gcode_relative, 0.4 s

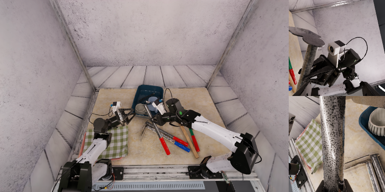R 257 18 223, 24 78 -58, 67 -57 -48, 22. L 259 138 297, 40 -90 18, -22 10 97, 70. Camera -138 70 896, 66 0 -75, -1 -100 -1

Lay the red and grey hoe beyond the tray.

T1 G91 G1 X14.8 Y-1.6 Z33.7 A20.8 B12.7 C-2.8 S0.0
T2 G91 G1 X0.0 Y0.0 Z0.0 A0.0 B0.0 C0.0 S70.2
